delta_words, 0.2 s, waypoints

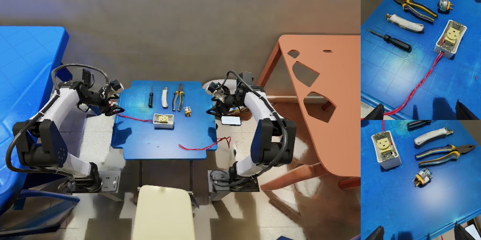R 159 752 507, -65 71 28, 41 2 91, 73. L -265 737 503, 63 72 29, 43 -2 -90, 75. Camera 906, 2 87 49, 100 -2 0

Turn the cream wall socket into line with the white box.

R right 0 tipaway 0 open 1 L right 0 tipaway 0
